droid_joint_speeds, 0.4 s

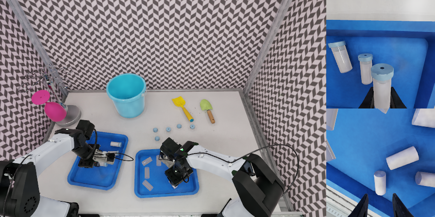R joints 46 86 50 -50 -9 10, 157 -104 49, -8 17 -98, 59 -79 -18, 36. L joints -8 83 50 -54 9 89, 234 245 60, 2 -17 -98, -99 12 -4, 22. Camera -124 -63 881, 64 1 -77, 0 -100 -1

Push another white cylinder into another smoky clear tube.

[0.00, -0.01, -0.01, 0.02, 0.00, 0.00, 0.63, -0.01, 0.00, 0.00, -0.01, -0.01, 0.00, 0.81]
